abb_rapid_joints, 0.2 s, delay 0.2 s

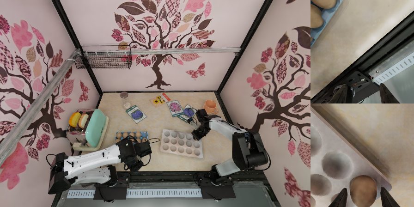R joints 11 87 50 -47 -2 -24, 259 -249 53, 9 6 -99, 57 -82 0, 49. L joints -68 63 49 -76 1 -23, 54 165 120, -1 1 -100, -70 -71 0, 50. Camera -131 43 888, 64 0 -77, -1 -100 -1
T_ROB_R: MoveAbsJ [10.6,87.5,50.4,-47.0,-2.2,-23.8], vmax, fine, tool0;
T_ROB_R: g_MoveTo 49.3;
T_ROB_L: MoveAbsJ [-68.0,63.2,49.4,-76.0,0.9,-22.9], vmax, fine, tool0;
T_ROB_L: g_MoveTo 50.2;

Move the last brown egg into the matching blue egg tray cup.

T_ROB_R: MoveAbsJ [10.6,87.7,50.4,-47.0,-2.2,-23.8], vmax, fine, tool0;
T_ROB_R: g_MoveTo 44.4;
T_ROB_L: g_MoveTo 49.3;
